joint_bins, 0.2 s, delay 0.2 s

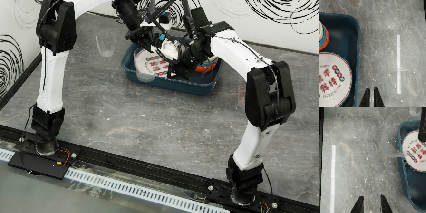R joints 43 81 74 -51 -18 -39, 221 -26 227, 16 57 -81, 99 -9 13, 21. L joints -21 108 104 -75 34 62, 331 77 214, -6 -56 -82, -99 -3 10, 6. Camera -765 -302 1089, 68 22 -70, 31 -95 0

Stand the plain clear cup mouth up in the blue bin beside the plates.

128 129 128 129 128 128 62 119 132 131 134 127 119 4
